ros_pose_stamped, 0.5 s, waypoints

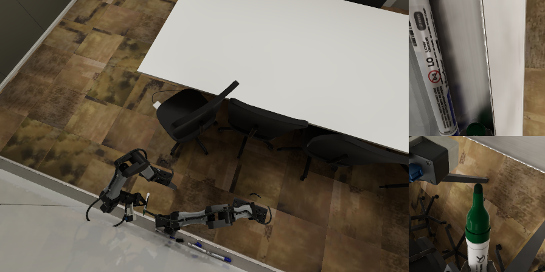R 178 -280 91, -1 66 -75, 38 -69 -62, 13. L 267 -84 16, 45 -4 -89, -88 13 -45, 14. Camera 92 55 1305, -33 -12 -94, -34 94 0
right_pose: {position: {x: 0.1777, y: -0.2800, z: 0.0913}, orientation: {x: -0.917, y: -0.183, z: -0.064, w: 0.349}}
right_gripper: {position: 0.0130}
left_pose: {position: {x: 0.2670, y: -0.0838, z: 0.0162}, orientation: {x: -0.639, y: 0.733, z: -0.168, w: 0.158}}
left_gripper: {position: 0.0137}

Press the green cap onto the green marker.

right_pose: {position: {x: 0.1774, y: -0.2799, z: 0.0911}, orientation: {x: -0.917, y: -0.183, z: -0.064, w: 0.349}}
right_gripper: {position: 0.0000}
left_pose: {position: {x: 0.2556, y: -0.0858, z: 0.0534}, orientation: {x: -0.685, y: 0.696, z: -0.174, w: 0.132}}
left_gripper: {position: 0.0000}
